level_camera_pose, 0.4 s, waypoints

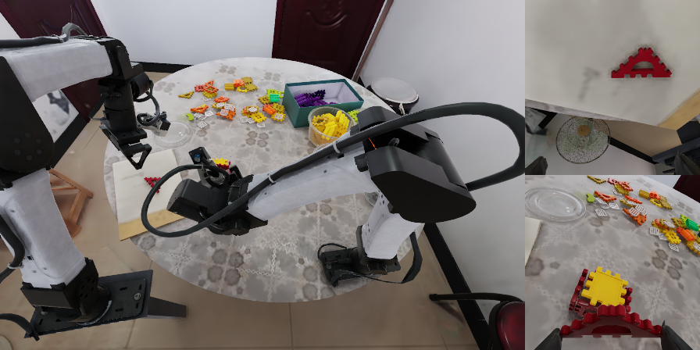R -82 453 320, -19 42 89, 89 -32 33, 71. L -328 447 365, -17 95 -24, 74 -4 -67, 91. Camera 563, 6 81 58, 100 -8 0
R479613330481542589589468533071 L418612341483595476574496433091

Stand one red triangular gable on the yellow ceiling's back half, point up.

R477615337486531594599498515068 L417613340482595475575497434092
